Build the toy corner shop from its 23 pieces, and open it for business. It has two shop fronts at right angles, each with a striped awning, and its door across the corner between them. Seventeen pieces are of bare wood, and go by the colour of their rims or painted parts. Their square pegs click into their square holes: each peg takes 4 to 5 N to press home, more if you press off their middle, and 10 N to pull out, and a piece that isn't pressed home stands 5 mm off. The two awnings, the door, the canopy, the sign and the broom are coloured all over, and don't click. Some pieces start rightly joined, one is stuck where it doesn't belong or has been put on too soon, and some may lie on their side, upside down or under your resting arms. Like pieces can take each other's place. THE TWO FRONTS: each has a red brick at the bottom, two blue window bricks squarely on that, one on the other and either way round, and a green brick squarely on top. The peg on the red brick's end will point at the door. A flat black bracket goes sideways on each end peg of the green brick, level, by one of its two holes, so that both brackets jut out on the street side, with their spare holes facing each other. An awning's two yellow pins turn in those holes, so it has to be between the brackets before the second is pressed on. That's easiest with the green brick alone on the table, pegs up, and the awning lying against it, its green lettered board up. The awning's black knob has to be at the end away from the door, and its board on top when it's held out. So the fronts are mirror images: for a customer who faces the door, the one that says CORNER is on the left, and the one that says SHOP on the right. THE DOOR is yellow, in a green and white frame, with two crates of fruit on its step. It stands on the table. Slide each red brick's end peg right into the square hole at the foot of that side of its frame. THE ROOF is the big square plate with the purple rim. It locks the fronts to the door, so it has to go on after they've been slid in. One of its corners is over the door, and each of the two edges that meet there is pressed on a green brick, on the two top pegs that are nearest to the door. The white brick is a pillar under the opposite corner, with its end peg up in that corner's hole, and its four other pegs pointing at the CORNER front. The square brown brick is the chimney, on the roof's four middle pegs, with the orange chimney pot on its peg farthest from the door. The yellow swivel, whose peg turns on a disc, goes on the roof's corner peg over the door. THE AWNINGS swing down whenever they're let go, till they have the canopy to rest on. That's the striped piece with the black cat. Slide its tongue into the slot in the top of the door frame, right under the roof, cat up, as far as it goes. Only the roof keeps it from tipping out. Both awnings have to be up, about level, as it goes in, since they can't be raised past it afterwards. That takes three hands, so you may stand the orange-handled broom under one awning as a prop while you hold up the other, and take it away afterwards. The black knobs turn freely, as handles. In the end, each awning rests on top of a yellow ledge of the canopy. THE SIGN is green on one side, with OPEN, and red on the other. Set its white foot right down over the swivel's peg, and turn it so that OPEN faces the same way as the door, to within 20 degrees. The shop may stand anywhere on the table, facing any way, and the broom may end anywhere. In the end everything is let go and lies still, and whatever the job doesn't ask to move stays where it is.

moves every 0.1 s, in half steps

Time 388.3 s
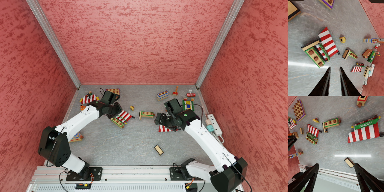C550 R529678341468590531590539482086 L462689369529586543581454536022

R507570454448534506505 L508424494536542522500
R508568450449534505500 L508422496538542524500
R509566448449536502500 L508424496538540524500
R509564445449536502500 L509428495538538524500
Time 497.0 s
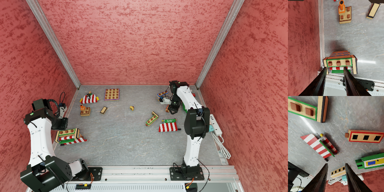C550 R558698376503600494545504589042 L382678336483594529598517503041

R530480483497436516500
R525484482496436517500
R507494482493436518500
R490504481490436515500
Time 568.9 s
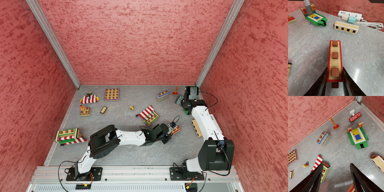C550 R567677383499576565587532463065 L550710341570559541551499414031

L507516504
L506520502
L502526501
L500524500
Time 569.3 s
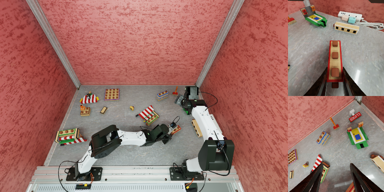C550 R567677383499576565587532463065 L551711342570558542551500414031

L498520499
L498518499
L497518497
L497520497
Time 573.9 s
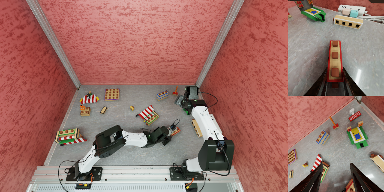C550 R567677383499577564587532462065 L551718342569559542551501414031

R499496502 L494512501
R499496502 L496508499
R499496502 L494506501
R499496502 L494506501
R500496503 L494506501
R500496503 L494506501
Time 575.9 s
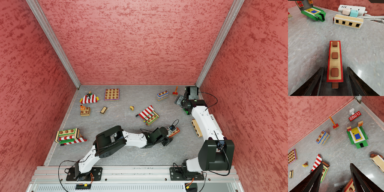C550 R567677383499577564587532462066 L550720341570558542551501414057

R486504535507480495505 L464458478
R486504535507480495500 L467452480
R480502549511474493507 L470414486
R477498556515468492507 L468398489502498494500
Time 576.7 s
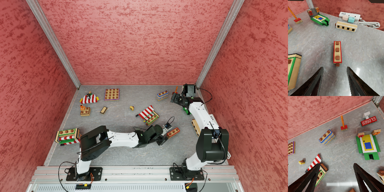C550 R562682393489575565595528484081 L540705339569559542552501415057

R479494550518472491500 L461438540496488505500
R477494549518472491505 L463428545497488503500
R476492550520470491505 L460422542496488502500
R474496556520466491500 L452412551496486502500
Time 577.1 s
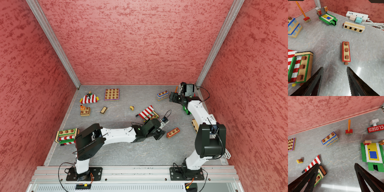C550 R560684398484572568597524497086 L534700346563562545557501418057

R480498546516472493500 L460422542497490500500
R477498546518472491506 L454422540497488500500
R476496548520470491506 L448428535496490502500
R474500554523466491500 L437424541495488503500
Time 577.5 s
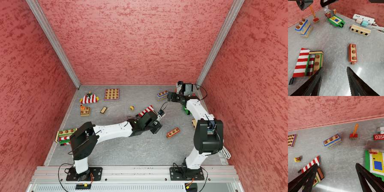C550 R557686403479570569597521509091 L527693353559565548562501422057

R479498545519472493500 L451430534497490500500
R478500542519472493500 L448426532497488500500
R477498546522472489500 L441430527496488502500
R475500552525468489500 L429426532493486502500
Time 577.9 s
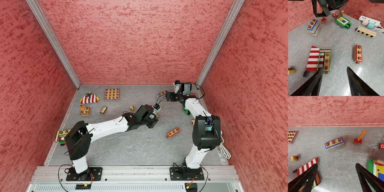C550 R555688408473567570596516522091 L520687359555567550567500426057

R480500543520474491500 L443430528497490500500
R477504540519474493500 L438430524497488500500
R474504544522472492500 L433434517497490500500
R472506549525468489500 L421432520494486501500
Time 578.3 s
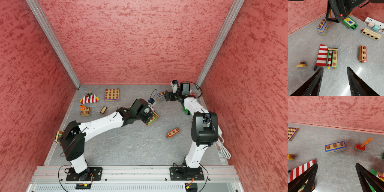C550 R553691413469564570594510532091 L511682364550569552572500431057

R477504540519474493500 L435436519496488499500
R475506539519476493500 L433436515497488500500
R473506542519478495500 L428440508496488502500
R470512548521478494500 L411440510493486502500
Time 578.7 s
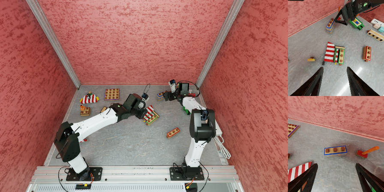C550 R551693418465561571591505541091 L501677368545571553577499436057

R474512538517482496500 L430442509496488499500
R474510531513486497500 L428444502497488497500
R474504528511488499500 L424450497496488499500
R475502534510490501500 L410452495494486501500
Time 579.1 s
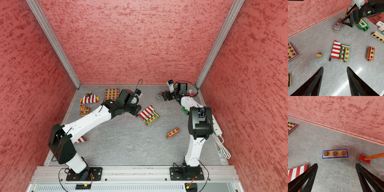C550 R549696421463560571590502544091 L490673371541573555581498442057

R477504528507492501500 L424460497494488501500
R482504519507492501500 L424472489493488502500
R485502511506494499500 L420484483493488502500
R487500510507494501500 L412486481492486501500
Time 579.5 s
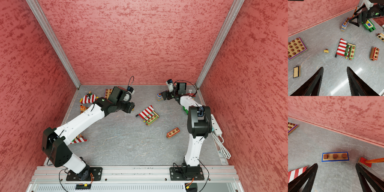C550 R548697423463559572589502545091 L479670372536574556586497449057

R487500510506494499500 L424488481493490502500
R487500510504494501500 L443498478494492501500
R488502508504494501500 L457512477493496502500
R488502508504494501500 L458518475493496502500
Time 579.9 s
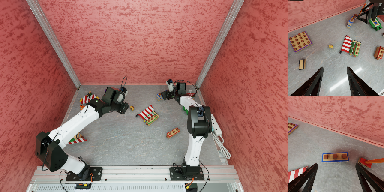C550 R548696423463559572589502545091 L470673370532577556589496454057

R488502508504494501500 L462508484
R488502508504494501500 L467500486500496500500
R488502508504494501500 L478494489
R488502508504494501500 L486492491
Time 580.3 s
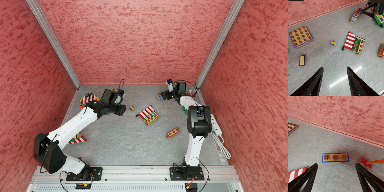C550 R548697424462558572589502546091 L466677369530579554590496456057

R491500505503496500500 L489494494505500497500
R493496505 L491494495505500497500
R497494503 L490494497505500497500
R497496503 L491488498505500497500
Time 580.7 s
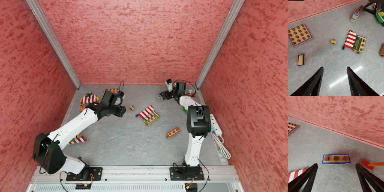C550 R547697424461558572588502547091 L466680368530579554590496456057

L491482498505500497500
L494476498505500497500
L495476496505500497500
L494478495505500497500
L494478495505500497500
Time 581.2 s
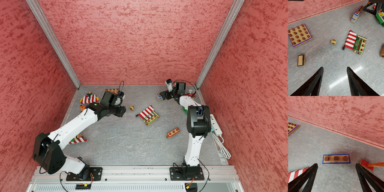C550 R547697424461558572588501547091 L466680369530579554590496456057

L494478495
L494478495
L494478495
L494478495
L492478494
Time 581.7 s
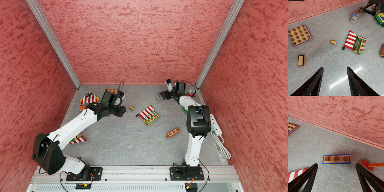C550 R547697424461558572588501547091 L466679369531578555590496456057

L494482495
L495490496
L494498498
L496500499
L496500499
L497500497
L497500497
L497500497
L497500497
L497500497
L497500497
L497500497
R496510505 L497500497
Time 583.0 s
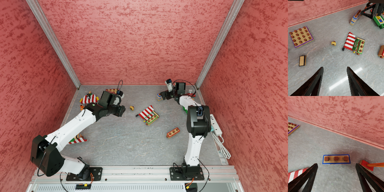C550 R547697424461558572588501547091 L465677369531577556590495456057

R493520512
R490530515500498500500
R487532515
R494520511
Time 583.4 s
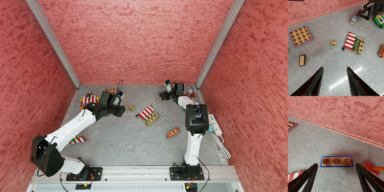C550 R545702426460558571588502548091 L465677368531577556590495456057

R493508512
R494502513
R494502516
R497506510
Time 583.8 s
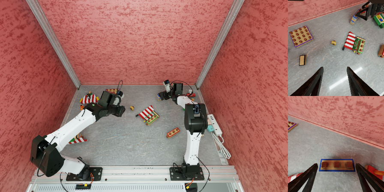C550 R544703428460557571587501549091 L465677368531577556590495456057

R497510510
R497510510
R495510512
R496508507
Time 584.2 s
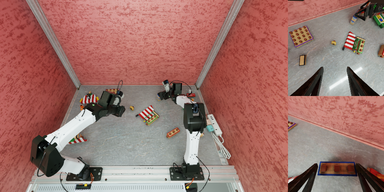C550 R543704430459557571587501549091 L465677368531577556590495456057

R502506504
R503502503
R506500502
R506500502
R504502501
R504502501
R504502501
R504502501
R506502502
R504502501
R504502501
R504502501
R504502501500504500471
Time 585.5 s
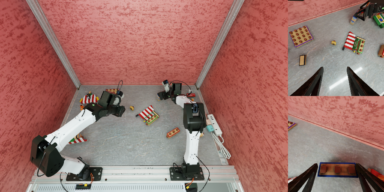C550 R543704430459557571587501549085 L465677368531577556590495456057

R504502501500504500471
R503502500500502500485
R503502500500502500487
R503502500500502500487
R503502500500502500487
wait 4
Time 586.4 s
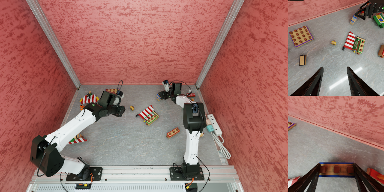C550 R543704430460557572588501548077 L465677368531577556590495456057

hold
hold
hold
hold
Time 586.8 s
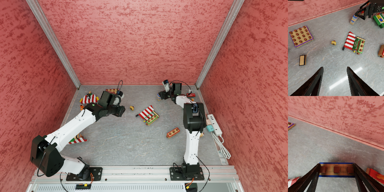C550 R543704431461557572588500548077 L465677368531577556590495456057

R499474502
R498446506
R498410509
R497376513
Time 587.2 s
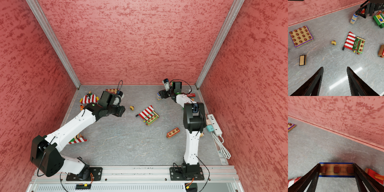C550 R543700432461558571588501548077 L465677368531577556590495456057

R515370476502506501490
R532378433500514500490
R542406402498518499490
R545424399500518500490
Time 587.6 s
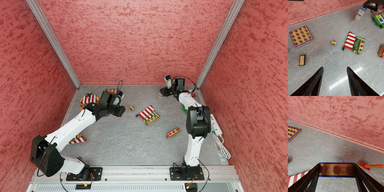C550 R545688423464559572590501544077 L465677368531577556590495456057

R546442413503518500490
R548464418503520500490
R547470419506520499490
R541466422510518501490
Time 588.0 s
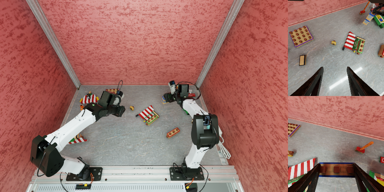C550 R551689408471562572593502536077 L465677368531577556590495456057

R540462427513518500490
R539462428516518500490
R538468430516518500490
R536480431513516500490
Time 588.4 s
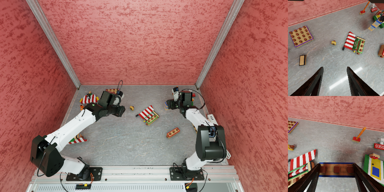C550 R556690395476562575596502529077 L465677368531577556590495456057

R535488436513516500490
R532492443513516500490
R522484464513512500490
R519482477513510500490
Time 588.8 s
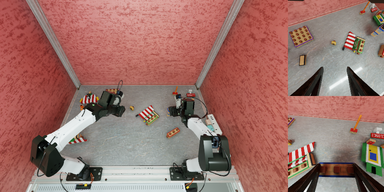C550 R559695385481562576597502523077 L465677368531577556590495456057

R517484486516508500490
R517490483513508500490
R516490484511506499490
R514482493513506500490
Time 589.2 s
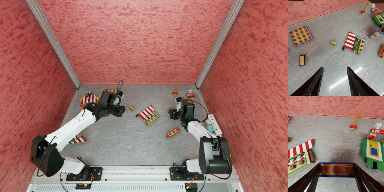C550 R560699381482562577598502521077 L465677368531577556590495456057

R511478499514504499490
R510480503513504500490
R509482505511504499490
R509486505511502499490
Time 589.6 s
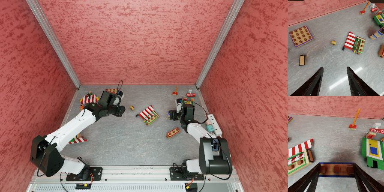C550 R560700380483560578598502520077 L465677368531577556590495456057

R507490504508502499490
R507490504508502499490
R507488504506502499490
R507488504506502499490
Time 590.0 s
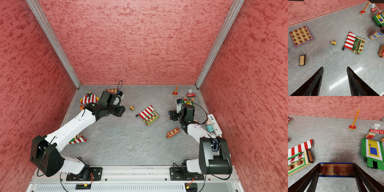C550 R560700381483558579598501520077 L465677368531577556590495456057

R507488504
R507490504
R509490502
R509490502
R509490502
R509490502
R509492502
R509492502
R509492502
R507492501
R507492501
R507492501
R504492501
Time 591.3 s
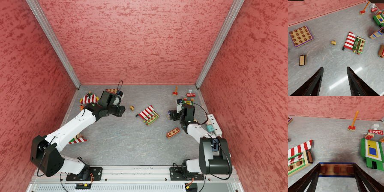C550 R561700381483558580598501520077 L465677368531577556590495456057

R504492501
R504492501
R504492501
R504492501
R504492501
R504492501
R502492501
R500492500
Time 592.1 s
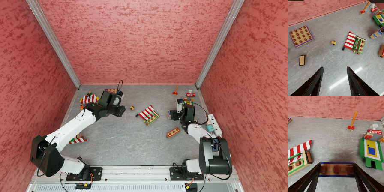C550 R561699381484558580598501519077 L465677368531577556590495456057

R499494502
R499492502
R499492502
R500492500
R499492502
R499494502
R500494500
R500504500
R498512499
R498514499498498499490
R499516502
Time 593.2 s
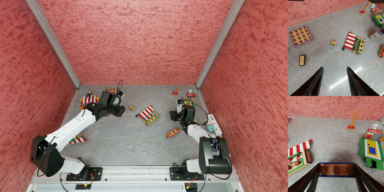C550 R561701380484557580598501519077 L465677368531577556590495456057

R500518503
R500516503
R499516502
R499516502
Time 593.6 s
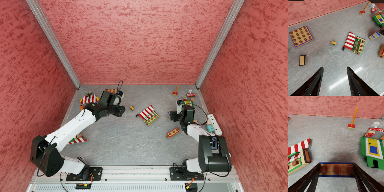C550 R561703381484558580598501519077 L465677368531577556590495456057

R499516502
R499516502
R499512502
R499506502
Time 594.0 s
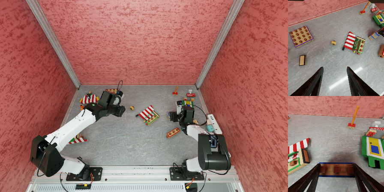C550 R562704381484558580598501519077 L465677368531577556590495456057

R497506500
R498506499
R498506499
R498506499
R498506499
R498506499
R498506499
R498506499
R498506499
R497506500
R498506499
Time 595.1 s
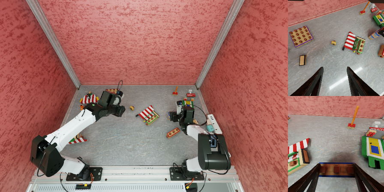C550 R562704381484557580598501519077 L465677368531577556590495456057

R498506499
R498506499
R498506499
R498506499498498499516
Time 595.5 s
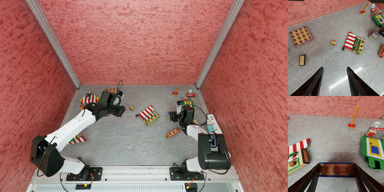C550 R562704381484557581598501519078 L465677368531577556590495456057

R498506499498498499516
R497506497498498499513
R498508496
R499510494
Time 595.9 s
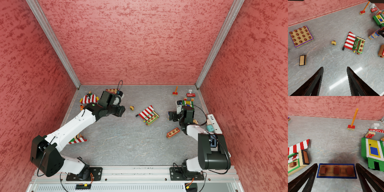C550 R562704382484556581598500519092 L465677368531577556590495456057

R498512493494498501500
R504492467494498501500
R509474440
R508464447484506510500
R500466469473512519500
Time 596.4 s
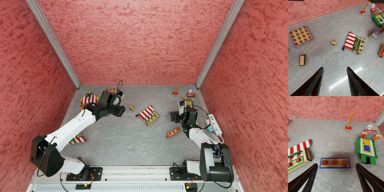C550 R564698377486555582599501517092 L465677368531577556590495456057

R494490492461520528494
R493502499455526535494
R494514498452530536492
R494520495449532536500
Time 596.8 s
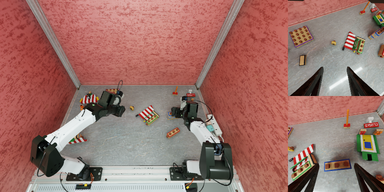C550 R564694380485564575598517504083 L465677368531577556590495456057

R494520492449534533495
R494516492450538532500
R493516489452540530495
R496514486452542530500
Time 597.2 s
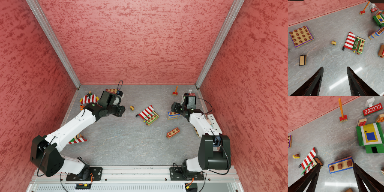C550 R563694383486575565594531484077 L465677368531577556590495456057

R496516483451542527495
R497516482451544524500
R494516479451544522495
R495516475451546522500
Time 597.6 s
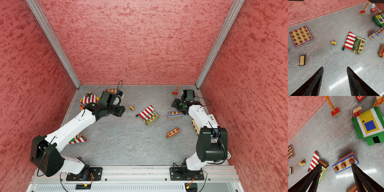C550 R563694385488584554584538460071 L465677368531577556590495456057

R495514472451546519495
R497514469450548516500
R497516466450548513500
R498516465451548512500
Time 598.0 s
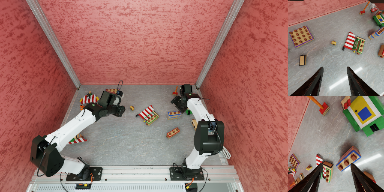C550 R562694386490591541569536437068 L465677368531577556590495456057

R498516462451550509500
R498514459451550506500
R499514457451552503500
R500514453452552502500
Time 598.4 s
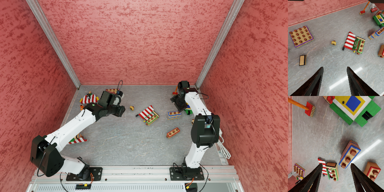C550 R561695386493596528550528418068 L465677368531577556590495456057

R503516450452552499500
R502514447450552497500
R501514449453548494500
R501514449455544494500
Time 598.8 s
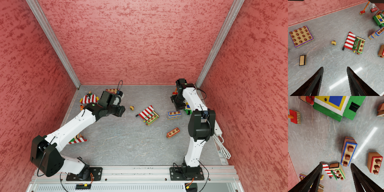C550 R561696386496599515529516406068 L465677368531577556590495456057

R502518447462532492500
R505520450470520493500
R504520454475512492500
R505522460478508492500
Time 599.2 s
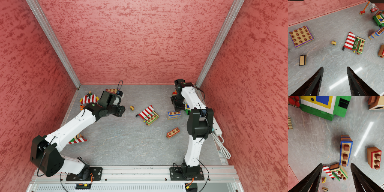C550 R561698384497599510519510402068 L465677368531577556590495456057

R505526460480506493500
R504524461480504493500
R502520463480502493500
R501514467482500493500
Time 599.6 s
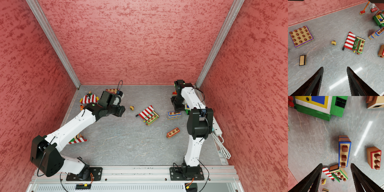C550 R561699383498600508518508402068 L465677368531577556590495456057

R501512467482500493500
R501512467482500493500
R504512467482500493500
R504512467482500493500
R504512467482500493500
R504512467482500493500
R504512467482500493500
R501510467483500496500
R502508470484500497500
